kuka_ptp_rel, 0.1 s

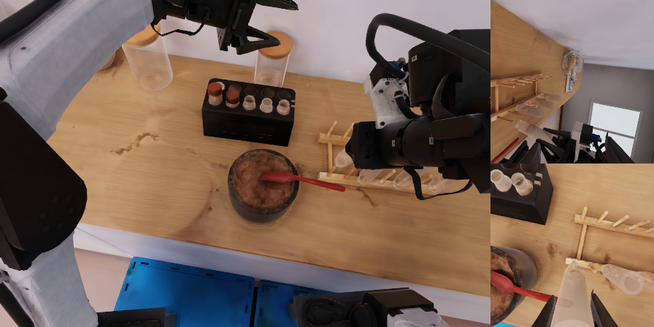R joints 1 64 58 -56 0 1, 268 -224 180, 48 1 -88, 1 -100 -1, 30. L joints -21 120 115 -35 61 -59, 433 -93 293, 4 -95 -31, 8 -30 95, 54. Camera 52 0 556, 46 -7 -89, -7 -100 4

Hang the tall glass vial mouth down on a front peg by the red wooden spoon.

R: PTP_REL {A1 0.19, A2 0.34, A3 -0.17, A4 0.32, A5 0.04, A6 0.28}
R: GRIP(23.8)
L: GRIP(54.2)
